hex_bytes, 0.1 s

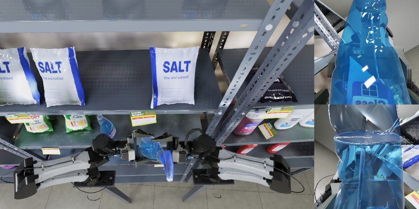R -19 652 226, -96 -25 -14, 4 -58 82, 73. L -28 677 246, 98 -19 -7, 5 57 -82, 92. Camera 1358, -1 83 55, 100 1 0

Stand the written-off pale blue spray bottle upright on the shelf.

7FE7F6801800800800A727FF7F8801800800800001
